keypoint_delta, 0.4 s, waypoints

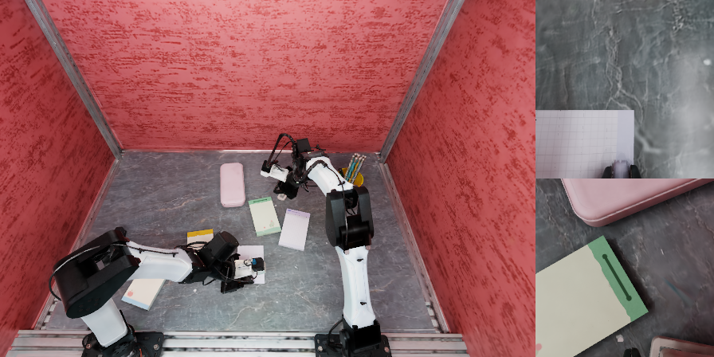R 48 804 602, -54 83 13, 27 2 96, 0. L -41 867 303, 65 76 3, 4 0 -100, 8. Camera 884, 1 77 63, 100 -2 0

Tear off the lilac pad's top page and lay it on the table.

R500500500 L500497496502498505503498488
